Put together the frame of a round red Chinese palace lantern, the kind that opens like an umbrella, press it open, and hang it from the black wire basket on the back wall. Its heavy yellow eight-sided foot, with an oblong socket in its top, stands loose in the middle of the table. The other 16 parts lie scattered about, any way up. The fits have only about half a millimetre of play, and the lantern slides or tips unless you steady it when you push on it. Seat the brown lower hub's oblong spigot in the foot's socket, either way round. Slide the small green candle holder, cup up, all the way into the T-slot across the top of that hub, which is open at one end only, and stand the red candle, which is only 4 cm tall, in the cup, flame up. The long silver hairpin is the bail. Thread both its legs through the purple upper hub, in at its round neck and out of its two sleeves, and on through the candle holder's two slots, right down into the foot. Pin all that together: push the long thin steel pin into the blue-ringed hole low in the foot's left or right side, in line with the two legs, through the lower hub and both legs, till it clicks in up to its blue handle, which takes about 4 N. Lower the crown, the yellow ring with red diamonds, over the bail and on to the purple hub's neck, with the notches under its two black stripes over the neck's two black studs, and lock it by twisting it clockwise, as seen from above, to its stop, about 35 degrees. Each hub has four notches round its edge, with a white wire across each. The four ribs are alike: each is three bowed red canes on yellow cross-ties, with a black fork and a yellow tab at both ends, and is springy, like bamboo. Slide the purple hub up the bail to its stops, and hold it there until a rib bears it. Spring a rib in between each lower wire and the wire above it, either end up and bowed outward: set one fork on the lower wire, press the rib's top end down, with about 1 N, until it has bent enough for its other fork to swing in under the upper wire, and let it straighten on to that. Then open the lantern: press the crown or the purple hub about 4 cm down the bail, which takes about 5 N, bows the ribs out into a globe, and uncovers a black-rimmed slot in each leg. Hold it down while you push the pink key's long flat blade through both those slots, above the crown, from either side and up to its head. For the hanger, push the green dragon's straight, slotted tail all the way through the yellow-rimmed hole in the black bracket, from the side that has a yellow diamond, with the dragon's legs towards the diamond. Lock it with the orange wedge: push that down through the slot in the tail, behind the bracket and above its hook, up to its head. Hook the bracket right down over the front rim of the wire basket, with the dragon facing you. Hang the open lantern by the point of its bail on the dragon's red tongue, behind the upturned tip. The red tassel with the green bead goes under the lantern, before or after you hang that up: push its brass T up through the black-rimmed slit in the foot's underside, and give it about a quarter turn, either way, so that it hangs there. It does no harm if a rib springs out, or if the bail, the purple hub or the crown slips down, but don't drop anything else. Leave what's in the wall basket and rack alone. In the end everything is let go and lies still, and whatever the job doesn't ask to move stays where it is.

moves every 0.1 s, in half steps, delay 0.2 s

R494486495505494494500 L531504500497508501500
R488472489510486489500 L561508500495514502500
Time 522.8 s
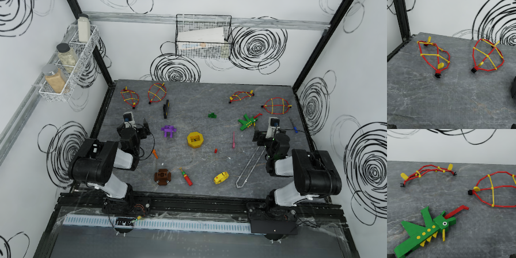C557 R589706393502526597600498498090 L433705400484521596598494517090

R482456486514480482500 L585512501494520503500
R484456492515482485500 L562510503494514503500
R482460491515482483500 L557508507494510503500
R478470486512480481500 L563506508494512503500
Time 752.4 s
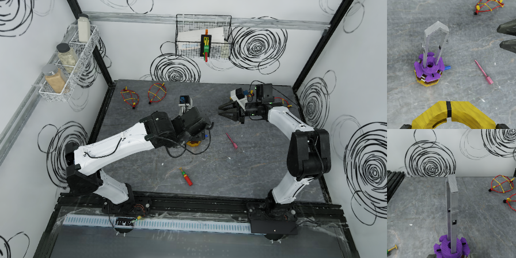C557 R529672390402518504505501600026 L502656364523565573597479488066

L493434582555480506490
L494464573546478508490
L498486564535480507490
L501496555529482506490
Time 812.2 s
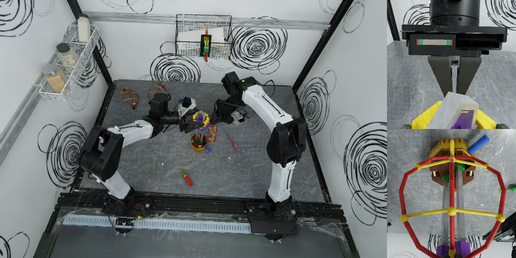C557 R523690386449586495508500400004 L513679385597518514514499401066

R497496501
R498496499
R497496501
R498496499
R500496500
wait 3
R500498500500500504496
R500500500500502509496
R500500500498502512496
R496498498499500515496
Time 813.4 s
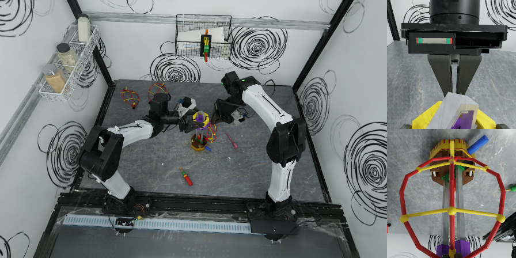C557 R523690386450586495508500400004 L513679385597518514514499401066

R497496496500500513496
R497496496501500512496
R498494495501500507496
R500494496502500505496
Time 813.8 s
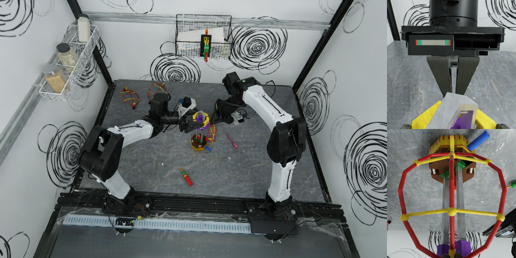C557 R523691386446584494508499400004 L513679385597518514514499401066

R500494496502500505518
R500494496502500505518
R502492496501500503514
R497492501
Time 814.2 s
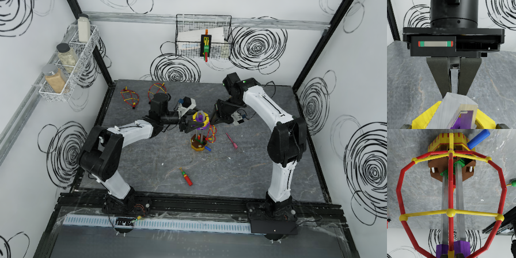C557 R523691386445583494508498400021 L513679385597518514514499401066

R497492501
R496492503
R496492503
R497494501
R497494501
R499494502
R499496502
hold
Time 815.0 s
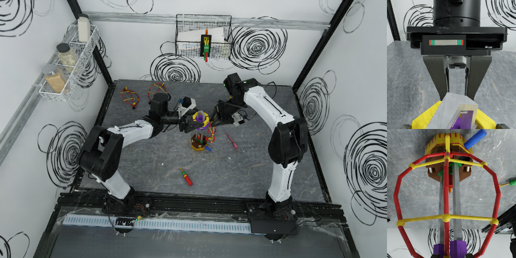C557 R523691385444583494508498400021 L513679385597518514514499401066

hold
hold
R499498502502500501515 L500500500500500500524
R499500502502500501515 L500500500500500500524
R501500503502500501508 L500500500500500500522
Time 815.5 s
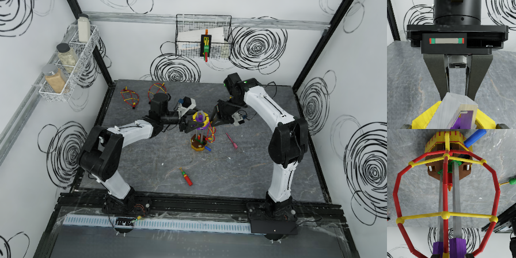C557 R523690385444583494508498400027 L513679385597518514514499401068

hold
hold
hold
R510500489497496496500 L497504494497504501500
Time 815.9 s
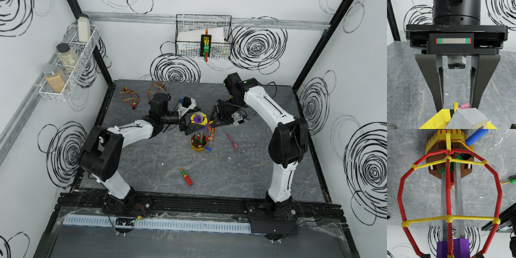C557 R523690385443582494508499400035 L513679385597518514514499401089

R518500478493492496500 L494506490496506503500
R538494501505492494500 L484502487496506503500
R556488527518494491500 L474498489495504502500
R547488531520496492500 L475496492
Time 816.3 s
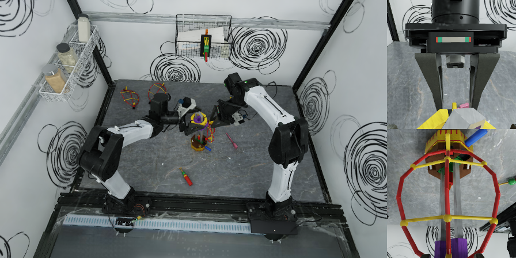C557 R524690385444583493511499401035 L512679384598518512513499401089

R551492545527498487500 L475500492495502502500
R553498554532500485500 L476506490494504503500
R552502561532502485500 L474508489494502503500
R561506570538504484500 L472506490494502503500
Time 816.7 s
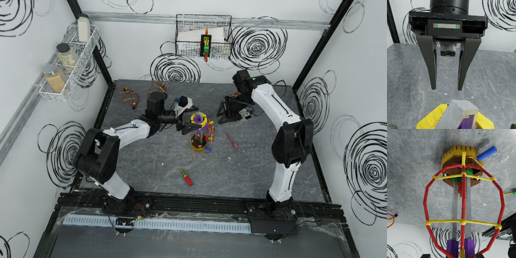C557 R532688390446584502512510401035 L509677384598517512512500401089

R566514573541504481500 L471504487494502503500
R562518563537502481500 L474504489494504503500
R565524565538502479500 L466514491496496507500
R570524570541504478500 L457526496498488512500
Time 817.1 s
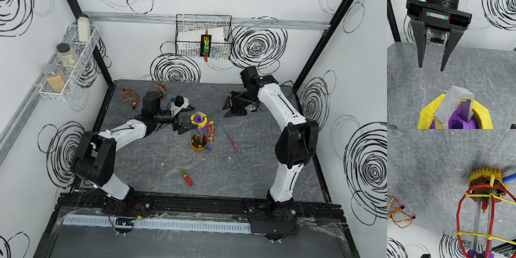C557 R540687400450585518511527404035 L505675384598518513513500401089

R565524565538504479500 L454530498500486513500
R567522566538504479500 L440538494501480516500
R567520566538504479500 L430548486500474518500
R570522565538504479500 L419554478500470518500
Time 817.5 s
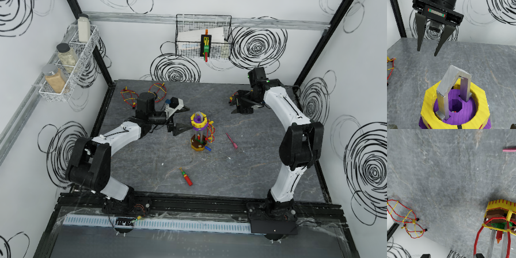C557 R549690408456584533511541410035 L498676383596521519518504402089

R556518554532504483500 L438542486499478515500
R558518557534504482488 L439542500501476516500
R565518561537506481488 L435550509501472516500
R575520564538506479493 L425558511500468518500
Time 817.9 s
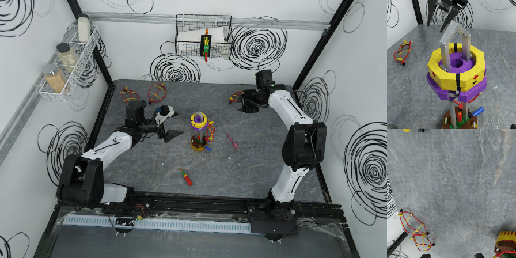C557 R558693414462581545513553416031 L488681380591526531530508405089

R584522568541508478500 L423556519502466519500
R584522573543506477500 L426552529502466519500
R582524572544506476500 L428554535502466519500
R581526574544506476500 L430556540502466519500
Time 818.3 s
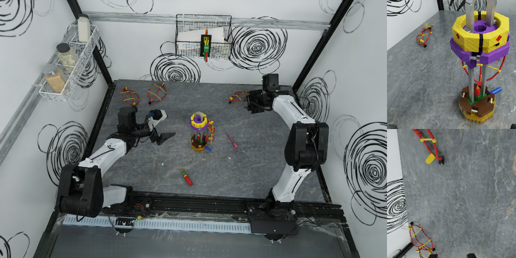C557 R569697421469575558515564425024 L476687382583531547545514412089

R580530575544506476500 L432552548503466520500
R580538575542506475500 L431552554505464521500
R564546558528506481500 L431550563508462520500
R546546537516506486500 L428544569511460522500
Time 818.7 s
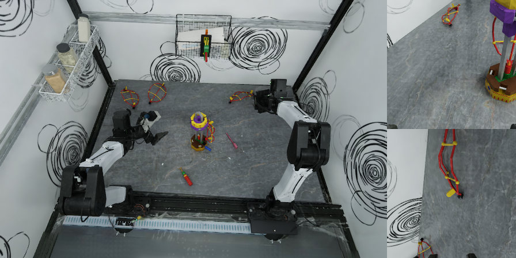C557 R580699430476564573519577439024 L466694388571537560557519420089

R527534523510504489500 L441530562511468517500
R517528515505504491500 L439524565513466518500
R514530512501504494500 L436524571513464518500
R513534509498506495500 L437526569511464517500
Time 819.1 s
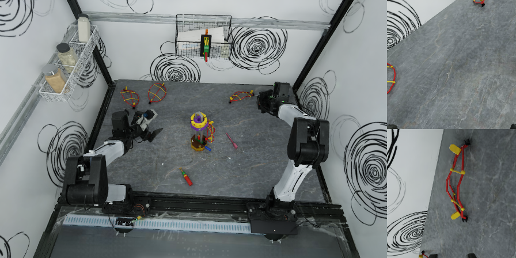C557 R585701433479560577522580444024 L458699396557539572567528431089

R513534509498506495500 L440532572508466515460
R513534509498506495500 L443534579508466515460
R511530506498504495500 L446536587506466514460
R506522501 L457518570508474511474
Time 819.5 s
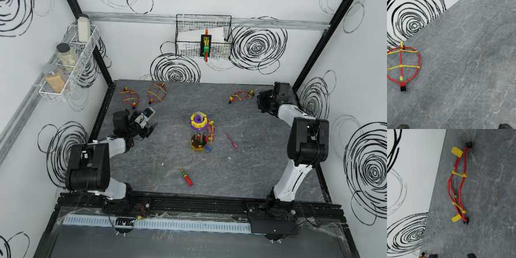C557 R585702434481560578522580444024 L451707405543542580574534442050

R504508502 L464514574508476511483
L469516581506478510500
L470528593503476511500
L474528572503478508500
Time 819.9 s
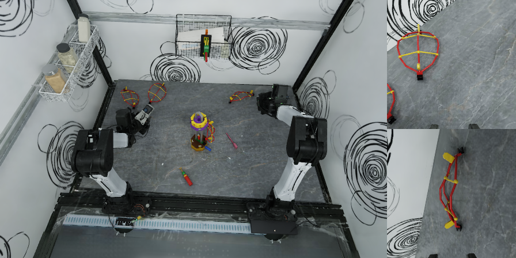C557 R586705434483561578523579443024 L445711415531544585578540451024

L481524562503482508500
L487518556502484505500
L489516560503484504500
L491516552503486504500
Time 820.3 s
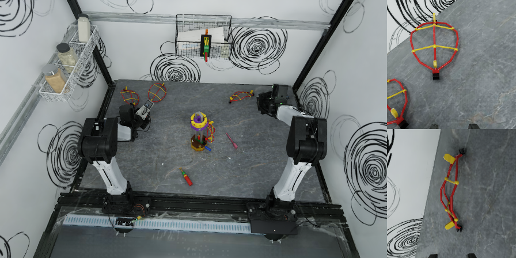C557 R586705434483561578523579443024 L442716425522545587579544458024

L492518541501488503500
L493518535499490502500
L495514527500492500500
L497512523500494500500
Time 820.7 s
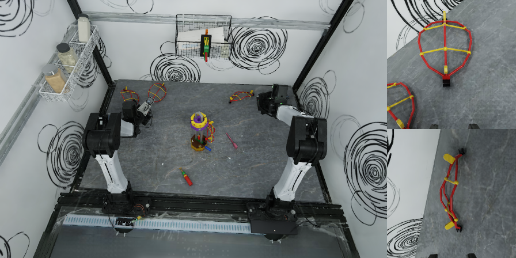C557 R586705434483561578523579443024 L441717431517544588580546462024

L500514522500494500500
L500516527500494500500
L501516525498494499500
L501516523
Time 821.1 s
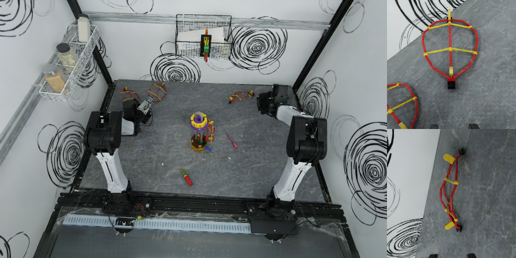C557 R586705434483561578523579443024 L441718433515544589580547463024

L503514520
L503516515
L502518510
L501518507
